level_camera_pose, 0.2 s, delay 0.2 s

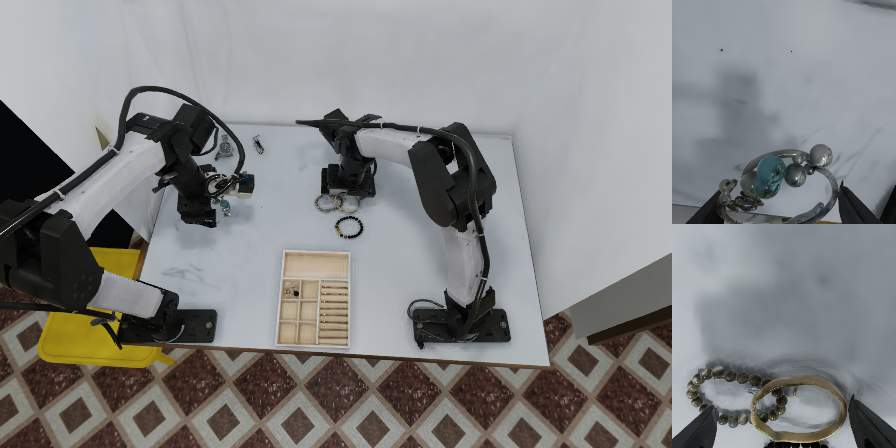R 21 846 513, -13 99 3, 99 13 2, 80. L -263 740 417, 10 99 0, 12 -1 -99, 68. Camera 872, 0 89 46, 100 0 0
R505711378487599503599513502080 L434685354510599500512499401068

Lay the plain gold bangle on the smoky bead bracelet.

R507713377489599501599511503079 L434685354510599500512499401063
